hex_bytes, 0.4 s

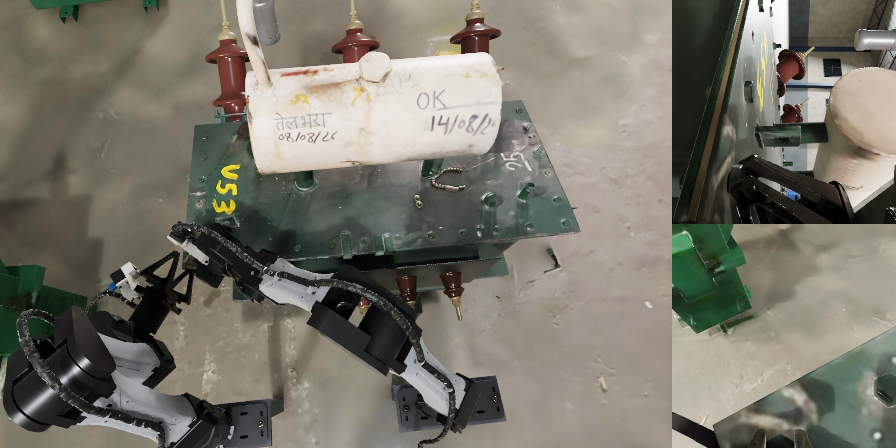R -317 787 255, -79 53 30, 40 9 91, 15. L -332 765 226, 39 8 92, 3 -100 7, 91. Camera 803, -1 92 38, 100 1 0

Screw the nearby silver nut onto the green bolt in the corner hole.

8077EE80180B8057FAFFF7FC7F97FF80080080008C
